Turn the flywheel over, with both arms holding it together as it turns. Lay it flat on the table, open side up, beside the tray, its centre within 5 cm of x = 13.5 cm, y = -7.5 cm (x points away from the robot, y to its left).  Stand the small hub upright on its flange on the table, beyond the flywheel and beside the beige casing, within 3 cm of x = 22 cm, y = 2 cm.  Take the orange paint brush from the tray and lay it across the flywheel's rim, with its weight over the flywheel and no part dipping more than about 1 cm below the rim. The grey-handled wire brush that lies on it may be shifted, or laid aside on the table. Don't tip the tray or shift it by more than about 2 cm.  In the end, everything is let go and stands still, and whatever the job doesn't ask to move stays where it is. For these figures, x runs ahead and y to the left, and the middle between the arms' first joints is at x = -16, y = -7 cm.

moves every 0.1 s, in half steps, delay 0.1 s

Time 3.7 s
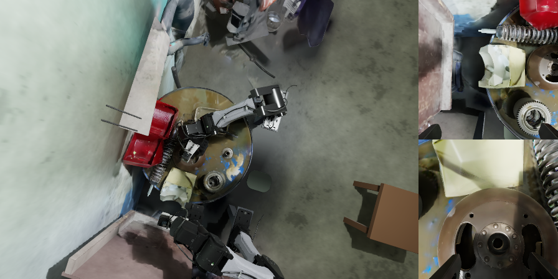C587 R479776249469575442412500547066 L471719192456589512532503595092

R473522486500510503500
R477520494503510502500
R483526496504510501500
R490524500504508498500
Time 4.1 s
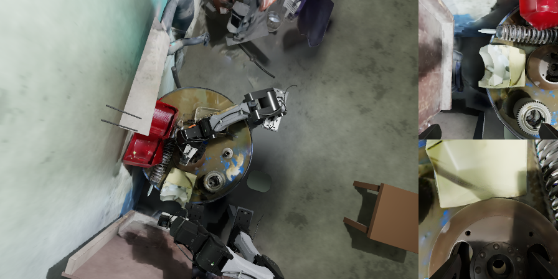C587 R477779245467574441412499548066 L471719192456589512532503595092

R494516505504508498500
R495510507504508498500
R495506507504508498500
R495506507504506498500
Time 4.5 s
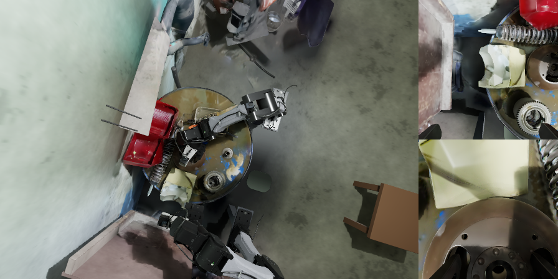C587 R476781245467574441412499548066 L471719192456589512532503595092

R495506507506506499500
R495504507506506499500
R498504506503504500500
R498502506
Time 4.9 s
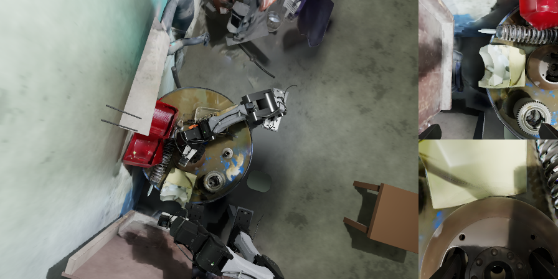C587 R476781245466575443413499550066 L471719192456589512532503595092

R499502504
hold
hold
hold
R500500503500500500460
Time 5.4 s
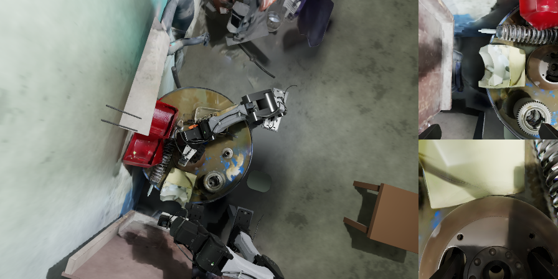C587 R476781245466575443414499550066 L471719192456589512532503595092

R502500501500500500460
R503500500501500498460
R503500500501500498460
R503500500500500500460
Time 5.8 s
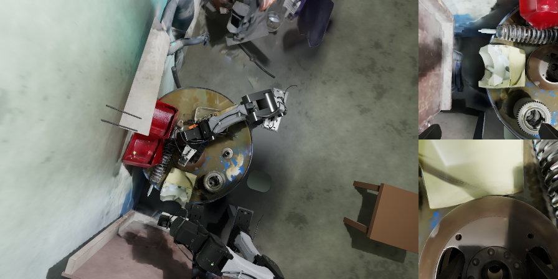C587 R475782245465575444414498551058 L471719192456589512532503595092

R500490500
R498478499
R496464495
R493448493
R491422491
R487394488
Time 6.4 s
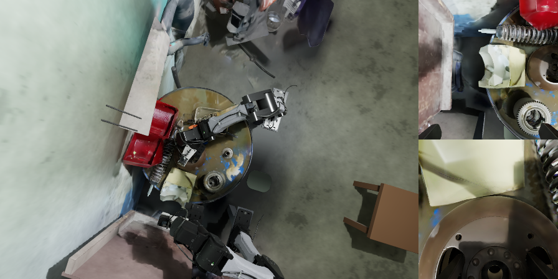C587 R476781246468578446414500551058 L471719192456589512532503595092

R485354487491498509490
R478312482485498514490
R474264489478504521490
R466222493466508530490
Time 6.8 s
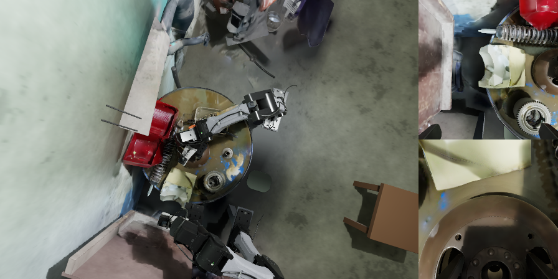C587 R480779249478586454416507554058 L471719192456589512532503595092

R463186503458514539490
R464156519453520545490
R475136539452524549490 L506498519508502506460
R489132546451526551490 L513498541515502510460
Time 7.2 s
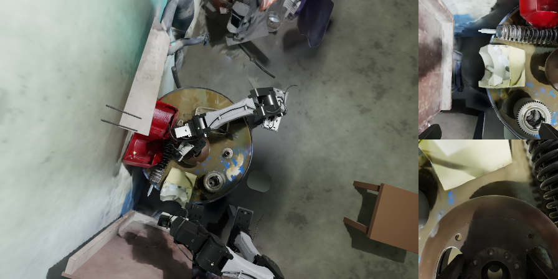C587 R478765255480588457424513563058 L471720192456589512532503595083

R506146556451526551490 L524492586534502524472
R522164562451526548490 L533478622555502537491
R535186572453528545490 L531466643574494541495
R541200576456528547490 L517452652590484540500
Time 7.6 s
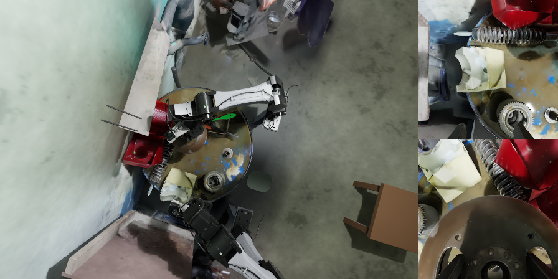C587 R475738270468585457439516577058 L479723205453584527540494591045

R545210579459530550490 L503446654601474531500
R550216575463528555490 L497440655609470524500
R551234556465522559490 L494430646616468514500
R548258539468516558490 L494418639620468507500
